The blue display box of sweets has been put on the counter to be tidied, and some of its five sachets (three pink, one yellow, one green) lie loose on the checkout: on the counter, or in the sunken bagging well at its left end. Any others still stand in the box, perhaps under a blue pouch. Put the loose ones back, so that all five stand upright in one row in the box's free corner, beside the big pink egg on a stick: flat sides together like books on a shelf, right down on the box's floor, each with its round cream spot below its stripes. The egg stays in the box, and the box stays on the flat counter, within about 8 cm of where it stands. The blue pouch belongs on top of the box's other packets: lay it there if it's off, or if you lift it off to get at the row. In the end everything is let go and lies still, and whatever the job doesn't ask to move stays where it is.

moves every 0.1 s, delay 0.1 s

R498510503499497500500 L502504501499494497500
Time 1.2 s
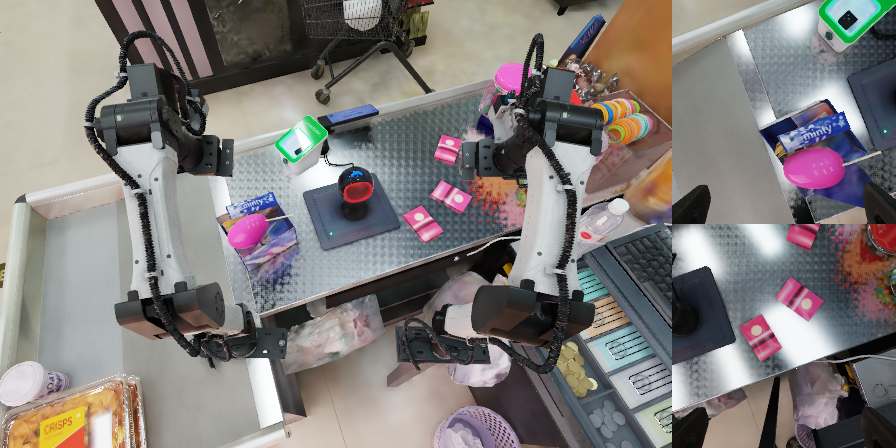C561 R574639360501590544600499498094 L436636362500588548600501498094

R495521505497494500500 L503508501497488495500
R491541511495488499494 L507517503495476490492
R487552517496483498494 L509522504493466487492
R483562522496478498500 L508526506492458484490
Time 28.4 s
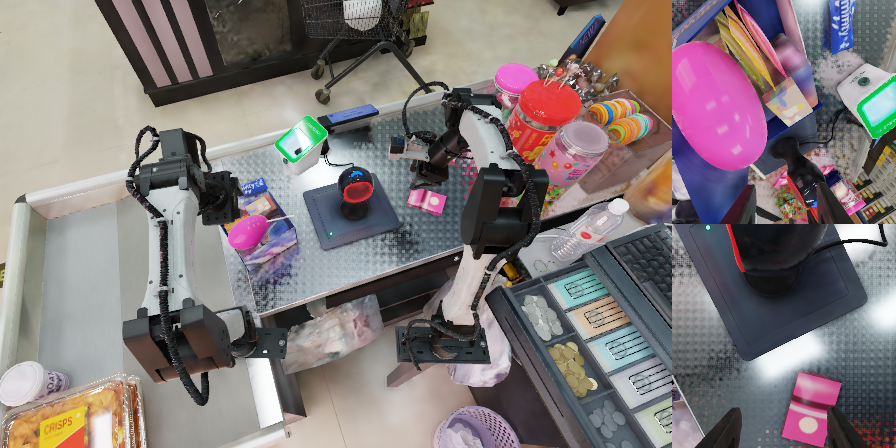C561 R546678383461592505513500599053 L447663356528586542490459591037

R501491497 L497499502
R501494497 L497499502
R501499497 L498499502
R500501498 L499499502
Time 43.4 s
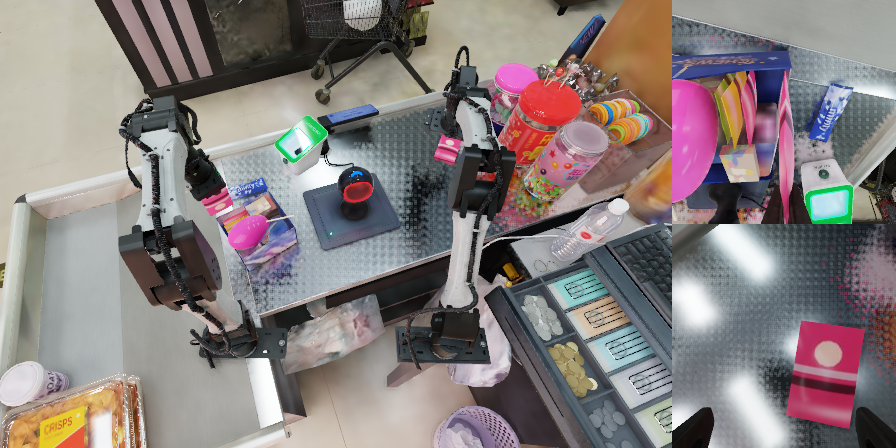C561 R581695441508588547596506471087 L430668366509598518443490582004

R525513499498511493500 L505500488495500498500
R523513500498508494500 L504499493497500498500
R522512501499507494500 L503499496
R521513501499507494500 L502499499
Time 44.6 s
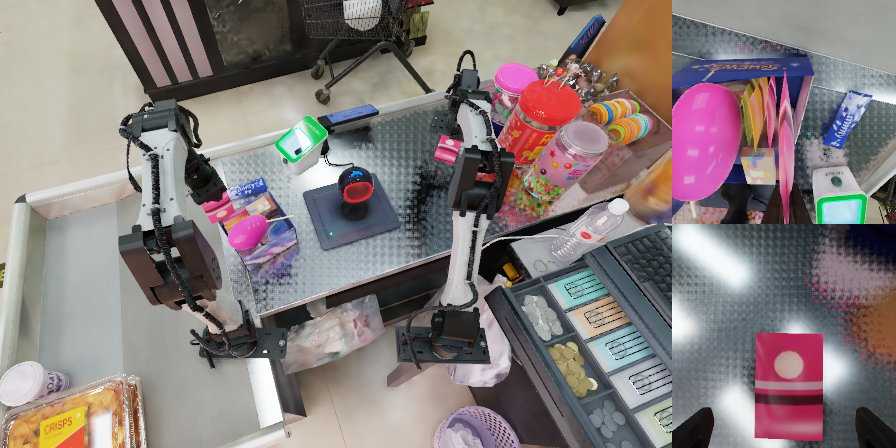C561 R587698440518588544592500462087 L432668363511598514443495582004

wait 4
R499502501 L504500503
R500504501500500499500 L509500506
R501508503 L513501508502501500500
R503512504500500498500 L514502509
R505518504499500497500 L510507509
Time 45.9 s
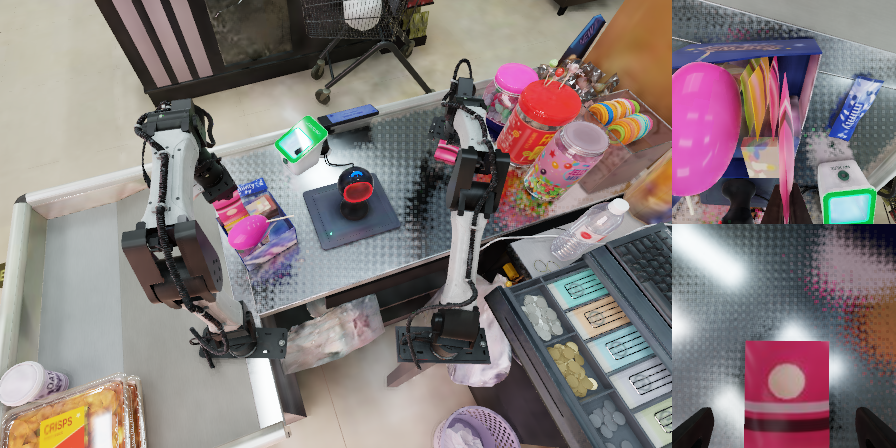C561 R589707442521588542592497461087 L437671365512598514444496583004

R505511504501500496495 L499527506
R504510502500500496500 L499529505500499499500
R503513499499499497500 L498532504499499498500
R501516497497499498500 L498530503
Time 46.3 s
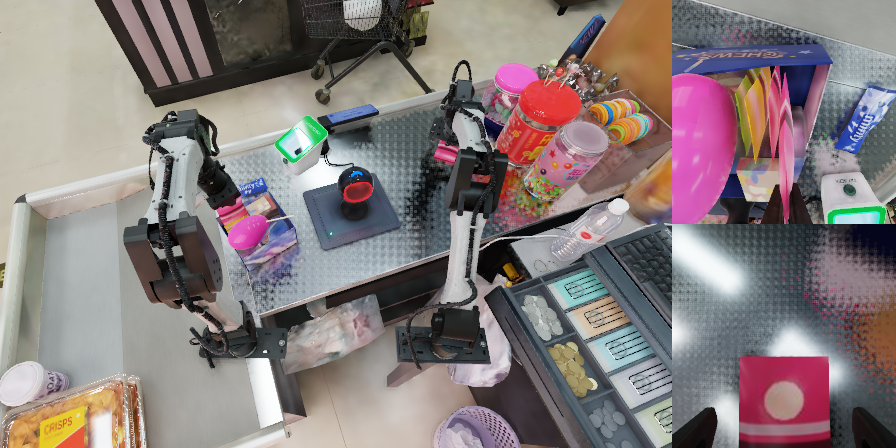C561 R590708444523586545591496460083 L437678365513598512444497583004

R501517496497499498500 L498529503
R501514496497499498500 L497528502499500498500
R501512496 L496526501
R501510496 L497520501
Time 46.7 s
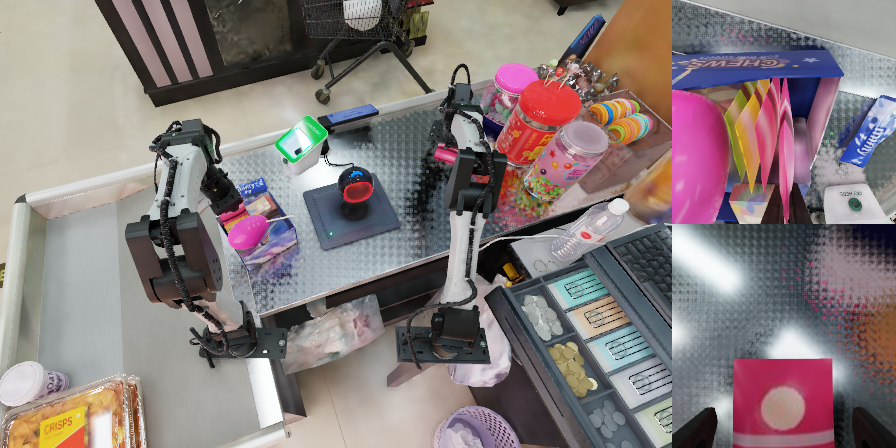C561 R590710444523586545591496460083 L437684365514598512444498583004

R500510495498499499500 L498516500
R500509495498499499500 L498512500
R500508495497499499500 L498512499
R500506495497499499500 L498512499
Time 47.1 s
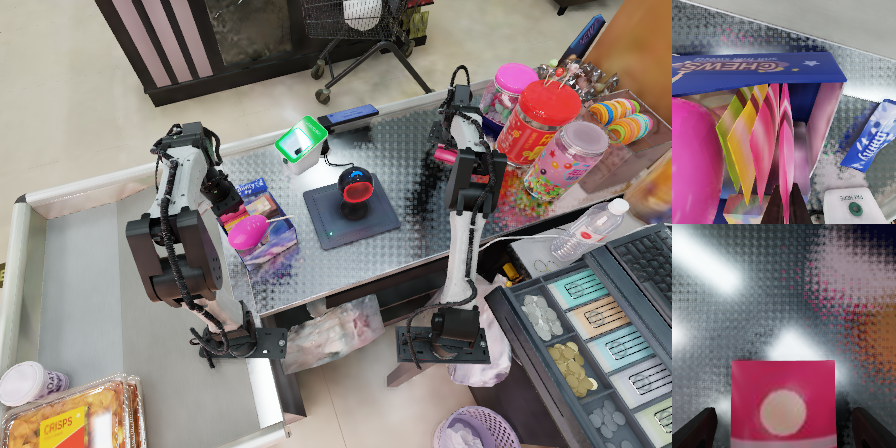C561 R590711444524586545591496459083 L437685366514598512444498583004

R500506495497499499500 L498512499
R500506495497499499500 L498509499
R500506495497499499500 L499506499
R500506495497499499500 L499502499
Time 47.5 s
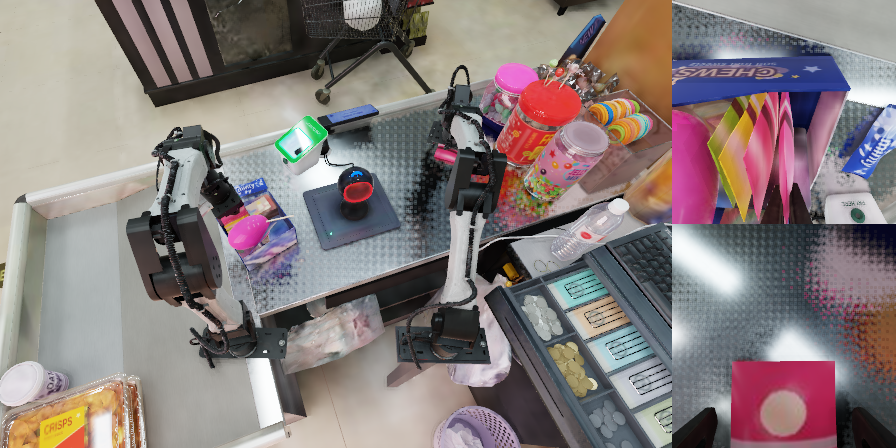C561 R590711444524586545591496460083 L436687366515598512444498583004

R500506495
R500506495
R500506495
R500505495
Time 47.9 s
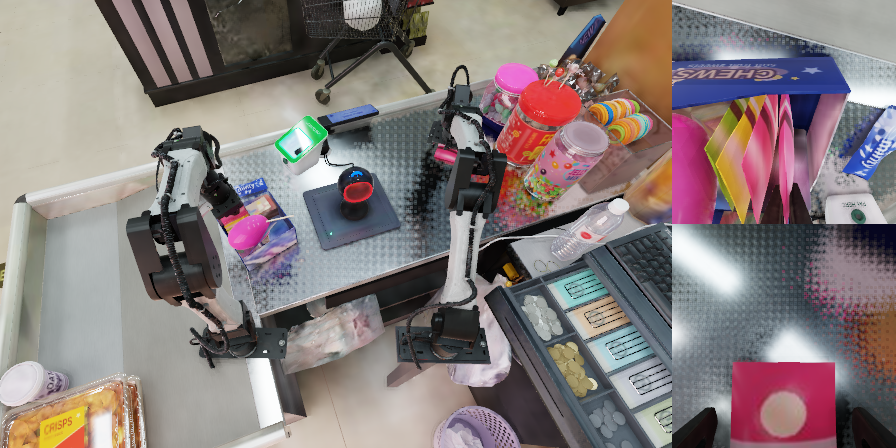C561 R591711445524586545592495461083 L436688366515598512444499583004

R500505495
R500508492
R500510490
R500510491497500500469 L500500499499500500511
R501509492497500500469 L500500499499500500511
R502508491496500500484 L500500499499500500506
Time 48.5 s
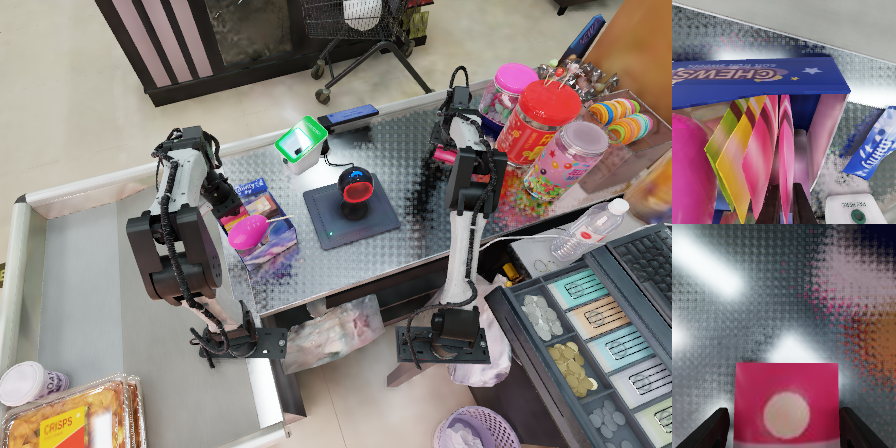C561 R589711445524585548592496461058 L436688366515598512444499583014

R501508491496500501495
R501508491495500501495
R502508490495501501495
R501496491495500501505 L501495497502500501500
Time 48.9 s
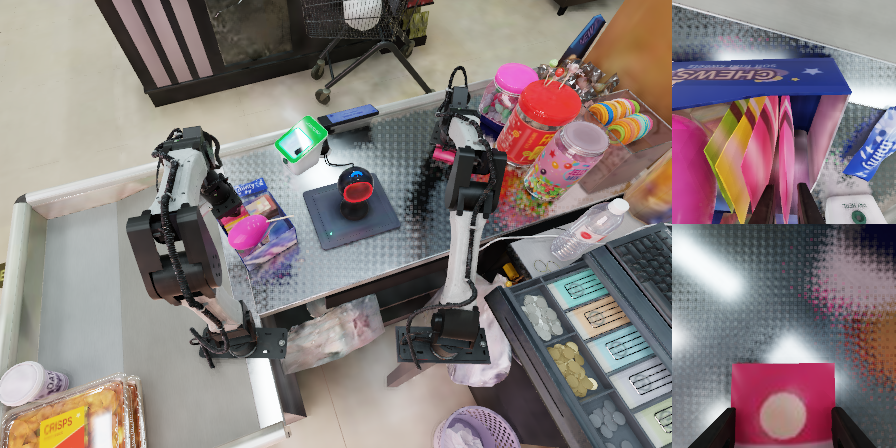C561 R589711445524584548592496461058 L436688366515598511444499583014

R500483491495500501500 L503490495503500501500
R487465484494498503500 L503480495508499502500
R475448480494496505500 L504469494512500503500
R457435473496493508500 L507458495516501504506
R442423468497490511500 L510453496518503505506
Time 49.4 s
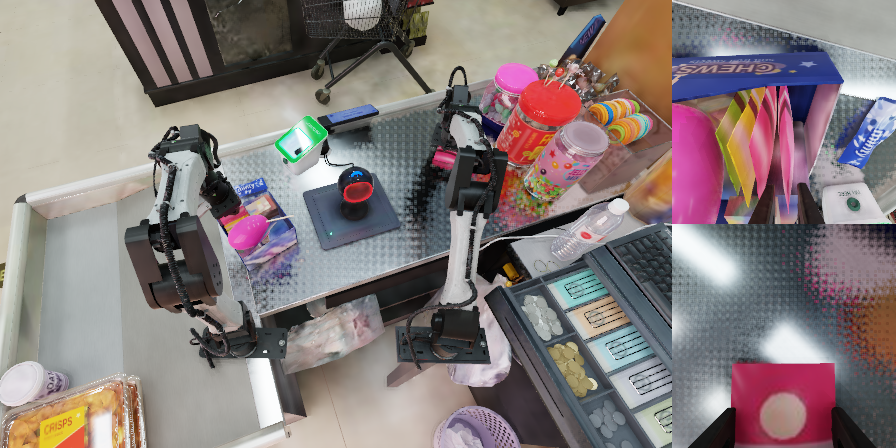C561 R586709435522591534593491464058 L437680365513597522445488582018

R428413469502488513500 L520449497518508508518
R424407472505487515500 L530445499519512511515
R424411470506488517500 L536441500522516514511
R426418468505489518500 L536440500525516516500
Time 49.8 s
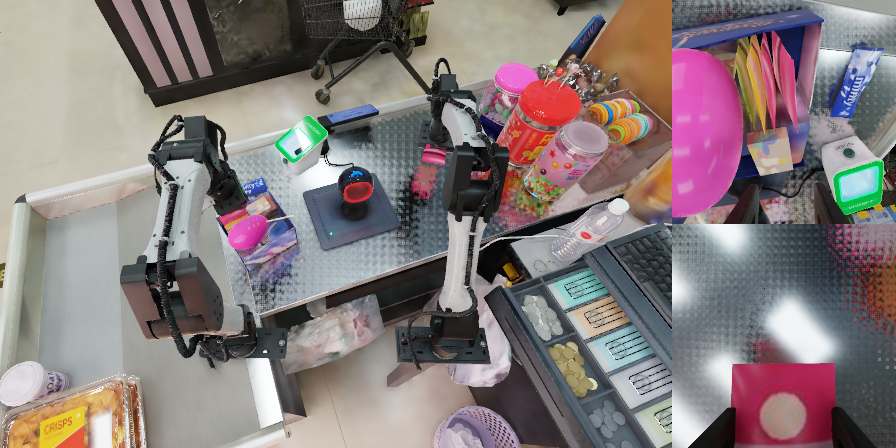C561 R568693425512594532597496476058 L447668364511593534458473587036

R426426464504490518500 L536444497527515517500
R424430462504491518500 L537446497529514518500
R421432460504491518500 L539451498532513517500
R421432459505492518500 L540452501536512516500
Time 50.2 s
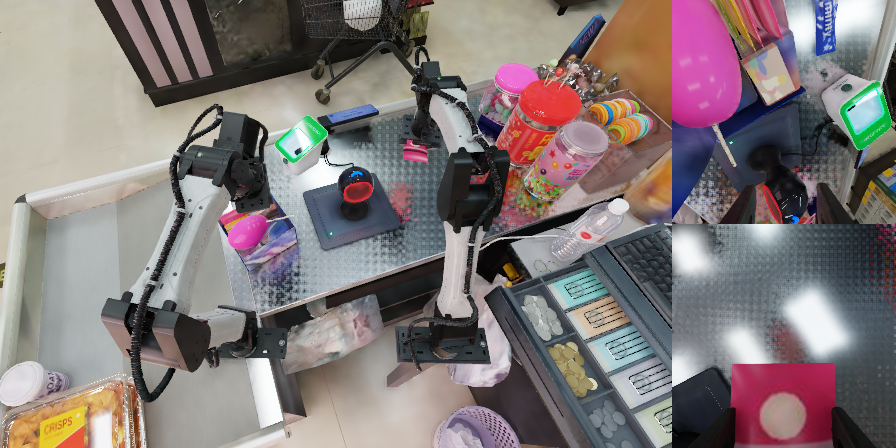C561 R545678411497596528599506489058 L465655359507585552492449586037

R421434457505493518500 L542457503540510514500
R422437455504493519500 L544464503541508513500
R422441454504494519500 L546470502542504511500
R423444453504494519500 L547469502544501508500
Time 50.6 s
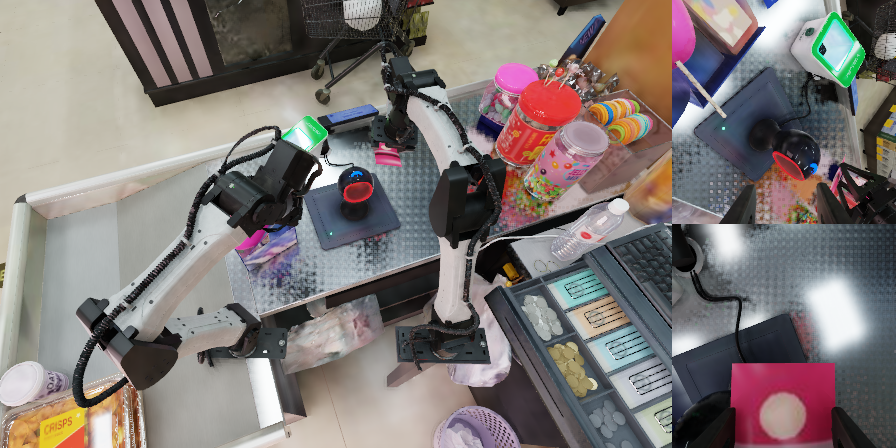C561 R526669399487596526599514499058 L481652355507571570520431569037

R425447452503495519500 L546470499544498505500
R427448453503496519500 L545470498543495502500
R441453462503498517500 L536474507537492499500
R455457470503500516500 L528478516532491497500
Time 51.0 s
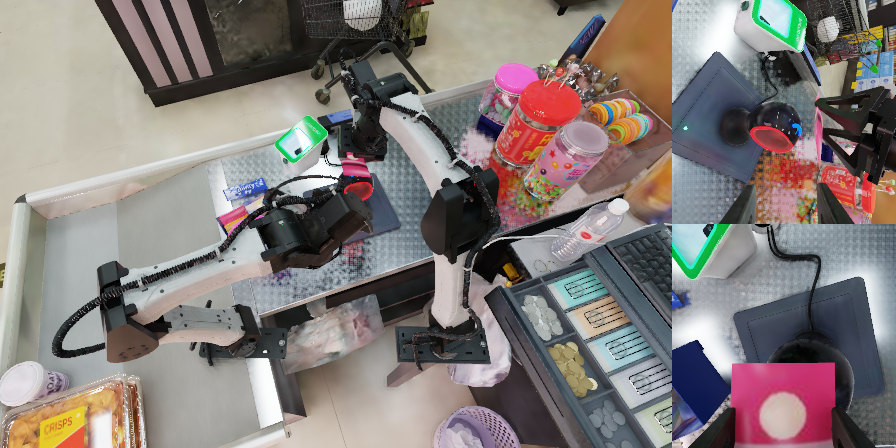C561 R505663385478595523598521507058 L499652352507547588537417541037

R474461482503502514500 L512477522524491494500
R485462490504503513500 L504476523518493493500
R490462494505503512500 L500475516513495492500
R491462495506502512500 L498478511510495493500
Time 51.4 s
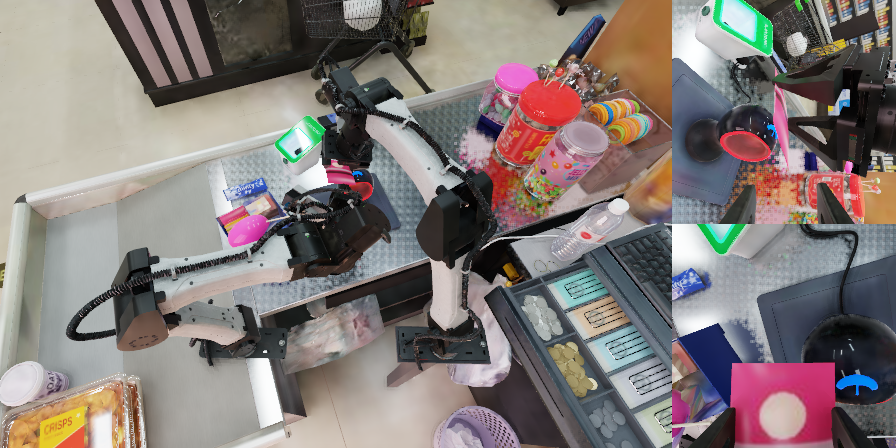C561 R500663381476595520597523506058 L502651358504533594536412530037

R491462495506501512500 L499482505508496494500
R492464496506501511500 L497485504507496495500
R493471498506500509500 L496486503507496495500
R495483500503500505500 L496486503507496495500
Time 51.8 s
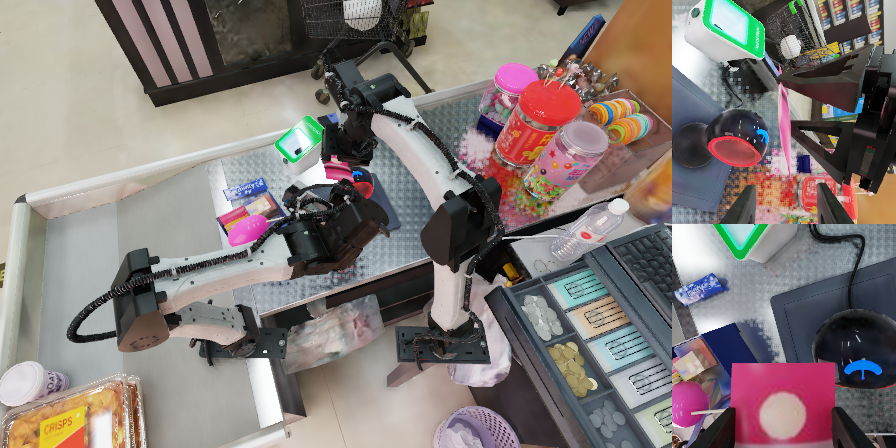C561 R499653380468591525595531506058 L502650358504531595536411528037

R497496502 L497488503506496495500
R497503504 L497489502504497495500
R499508503 L498491501503498496500
R499509502 L498495500
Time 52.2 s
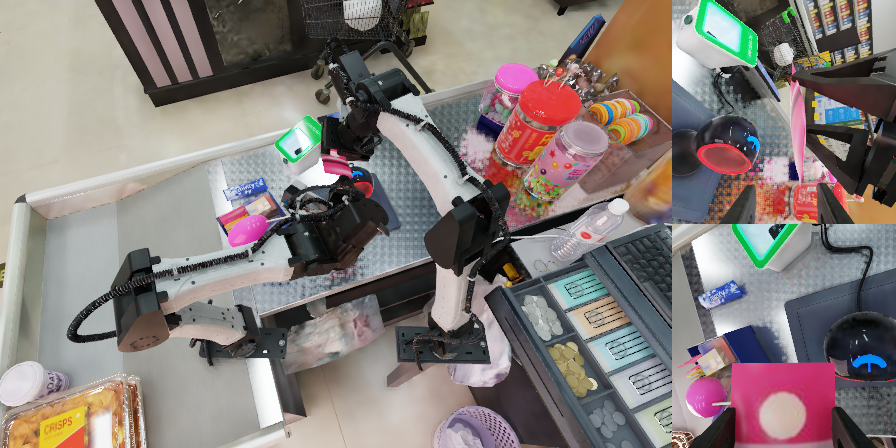C561 R498651380466590526594534507058 L502647359502527596533409525037

R500509502 L499497499
R500509502
R500508502
R500507502
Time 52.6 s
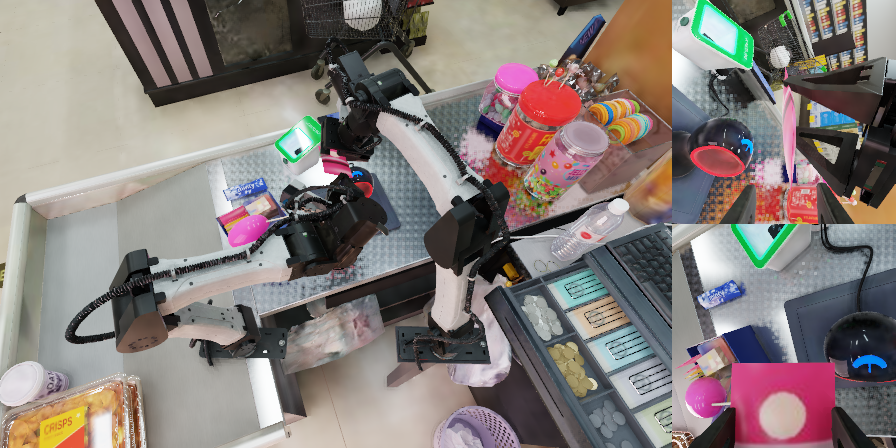C561 R498652380466591526594533507058 L501646359502526597531408524037

R500504501
hold
hold
hold
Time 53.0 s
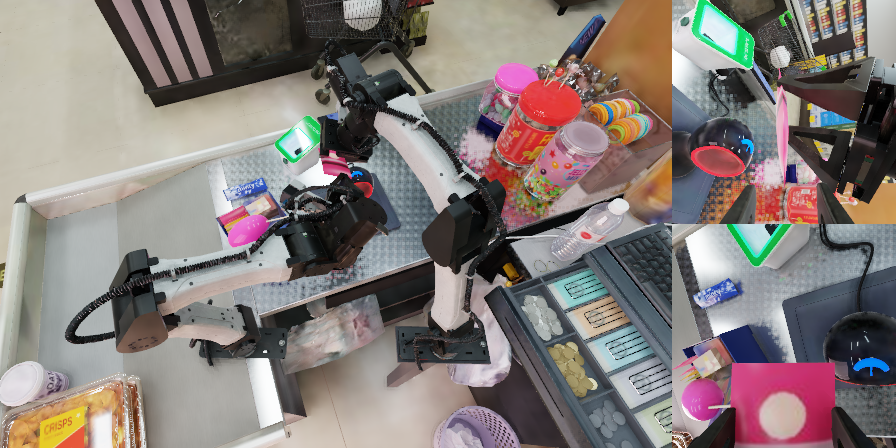C561 R498653380467591525594533506058 L501647360501526597531408524037

L499502506
L498504512501502501500
L497504518
L500503521501503500500
L506499519501504499500
L508499517500505498500
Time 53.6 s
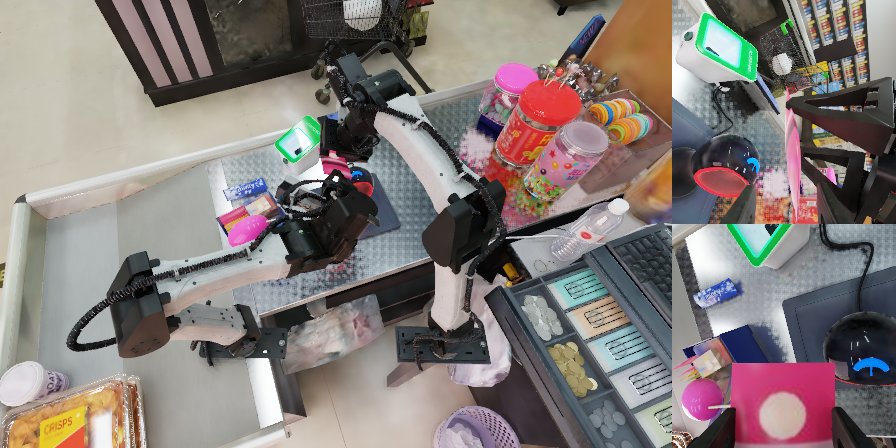C561 R498653380467591525594533506058 L497648365498524597532408524037

L510501512499505499500
L510504508499505500500
L511505504499505500468
L511505504499504500468
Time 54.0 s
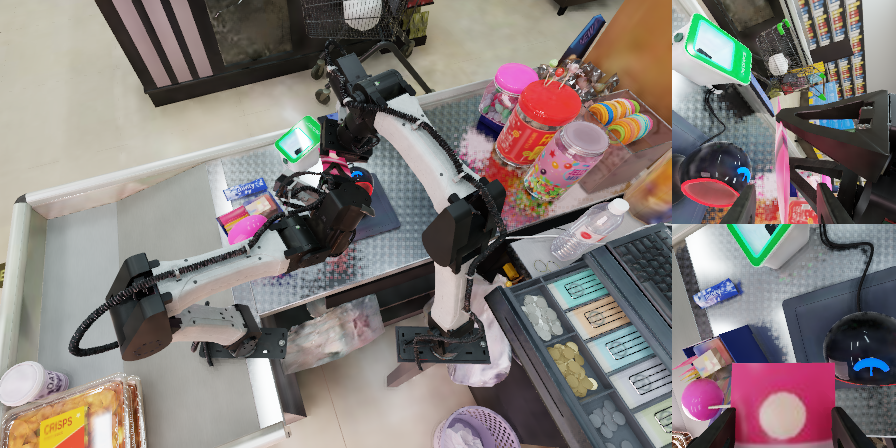C561 R498653380467591525594533506058 L497647367499524597531408523020

L510505504498504500486
L510504503498504500500
L509504503498504500500
L507504502499503501500
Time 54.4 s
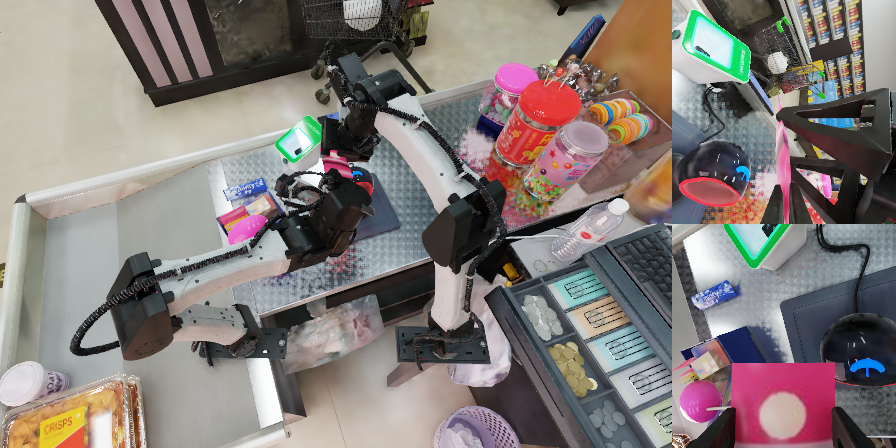C561 R499653381468591526595532506058 L498647367500524597531408522004

R498500499500499501517 L506503501
R497500498500499502517 L505503500
R496500497500499502510 L503502500
R497500498 L500498499
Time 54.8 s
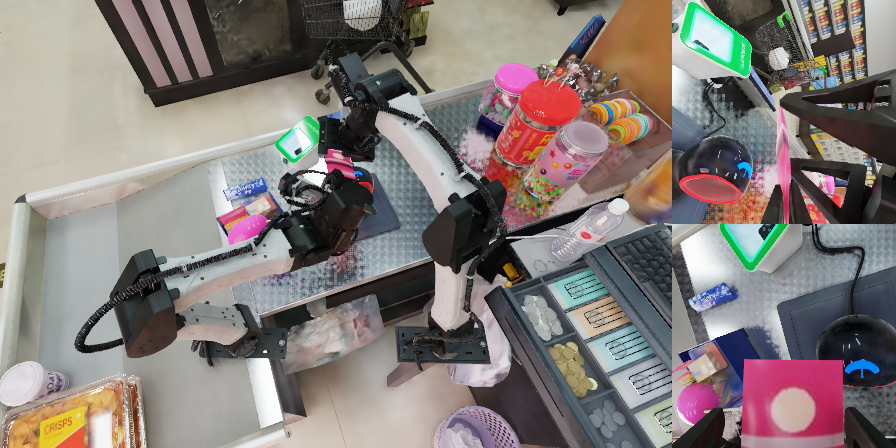C561 R499653381469591526595531505074 L500649368503525597533409523004

R497499498 L498496499
R497498499 L497495499
R501488496501499501507 L496493487500498498500
R505478493501499501507 L497490475500498498500
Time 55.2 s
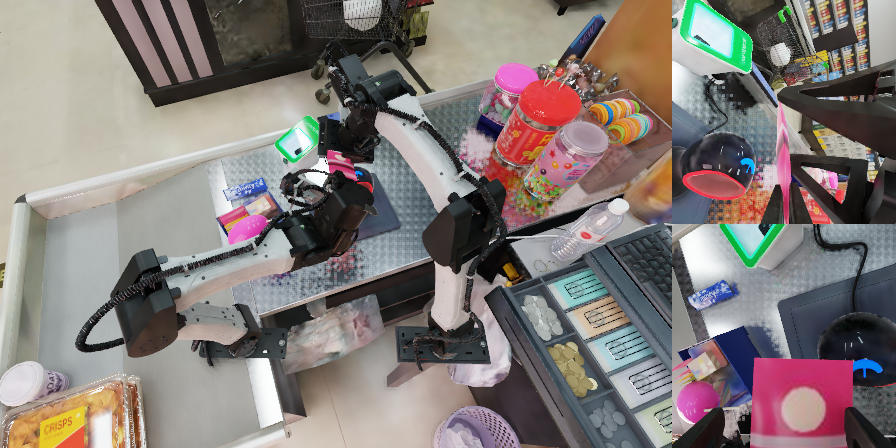C561 R499654381468591525595532505076 L500650368503527596535409524004

R521467488502500499511 L473491477494493493500
R538458485503501496508 L446491486488487489500
R561467482504502492500 L421495501482480486500
R579475481505504489500 L415503506477479486500
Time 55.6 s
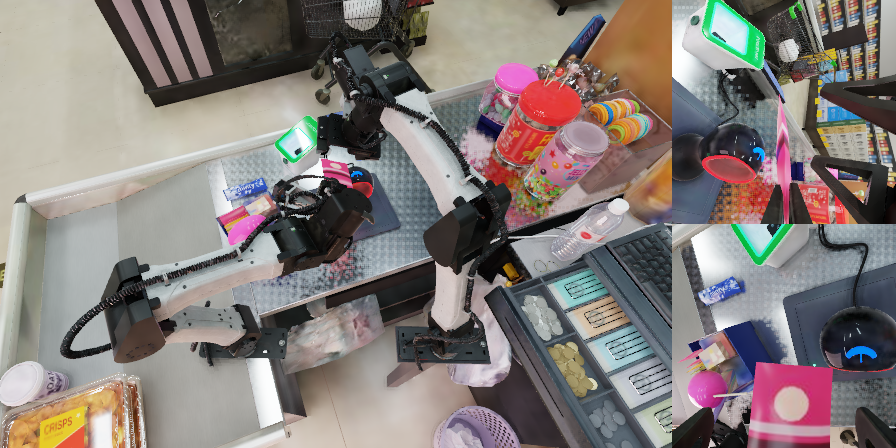C561 R504646378467591526594533507087 L490647364500534594524409533004

R588484479506504486500 L419514505472480486500
R588492479505504483500 L425520501469482486500
R586498482505503482500 L428521498468483484500
R586500485505503481500 L431519495468483482500
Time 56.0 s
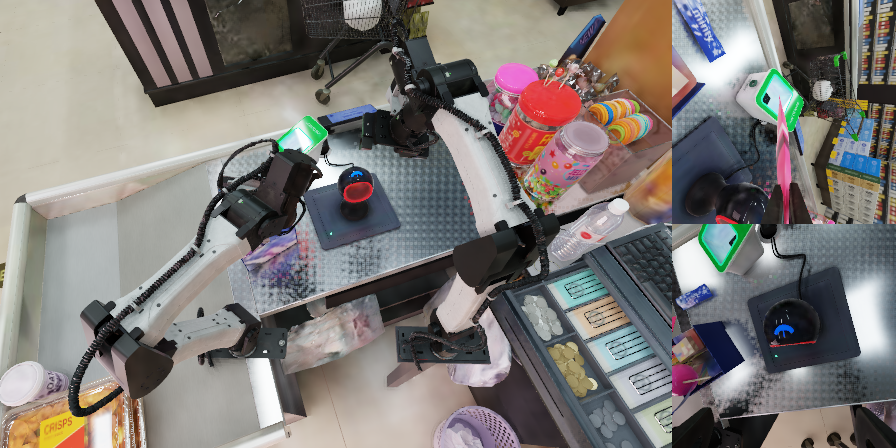C561 R528640374474591534596526503087 L461649368483557580498418558004

R587499484506503480500 L435522493466484480500
R586496484506502480500 L440526492464485478500
R581495484506501481500 L447533487462488474500
R578494486506501481500 L453535483461489470500
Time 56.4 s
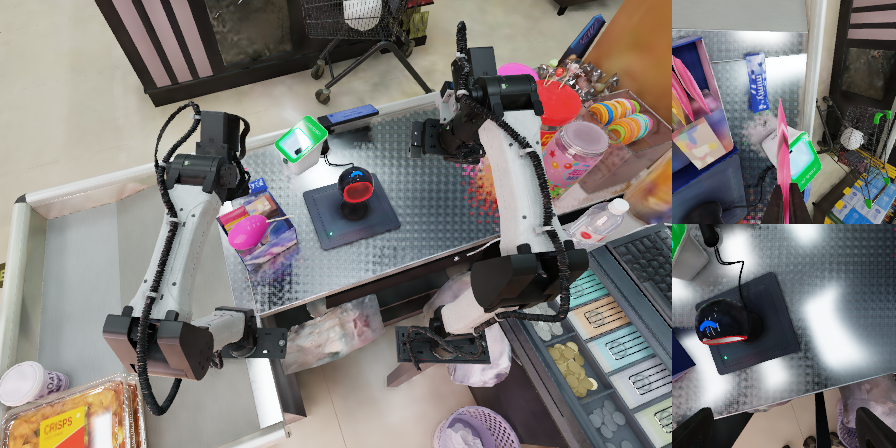C561 R554640370487591540599515498087 L435654369481582554464443574004

R561497489505500483500 L475538481462492469500
R547496494504499486500 L495538480464494469500
R529496498503498489500 L519530481472499475500
R519496501503499491500 L530520483479500482500
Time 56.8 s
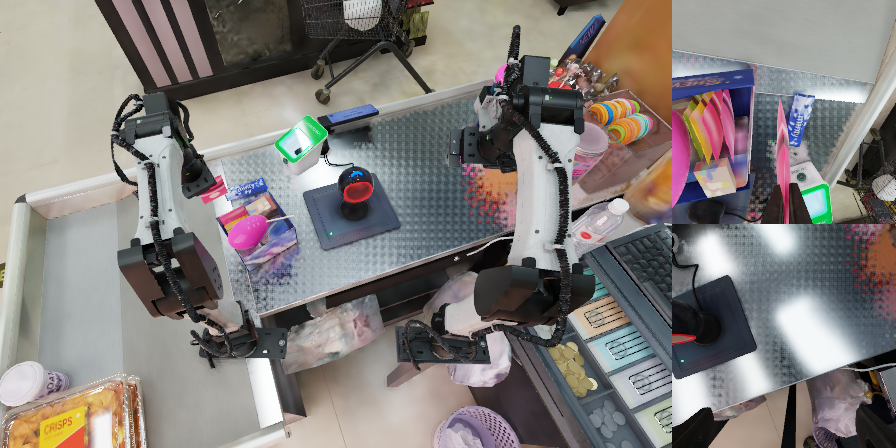C561 R568640367495590543600506498087 L425667369502597524445482582004

R513496501502500493500 L525507484487500489500
R512496501502501494500 L517501486492499494500
R512496500502502494500 L511500488493498496500
R512496500502502494500 L508500489494498497500
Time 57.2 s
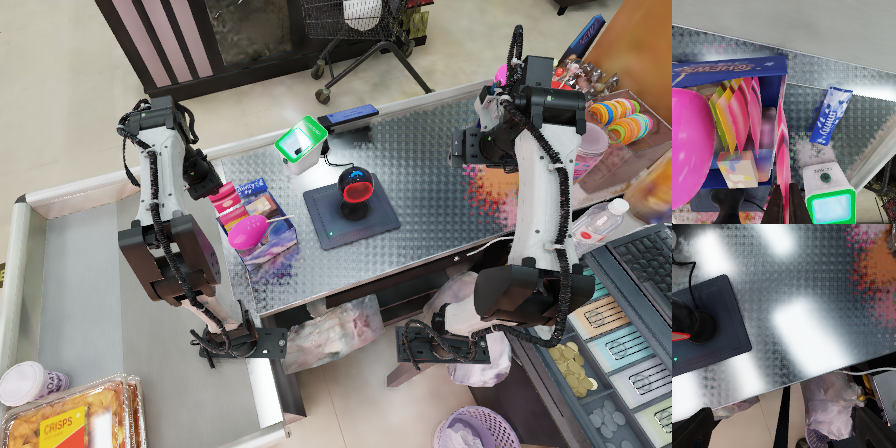C561 R569640368496590543600505500087 L429668368509598518445490583004

R511496500502502495500 L508500489494498497500
R509497499501502496500 L508500489494498497500
R506499500 L507500490495498498500
R502500500 L506501491495499498500
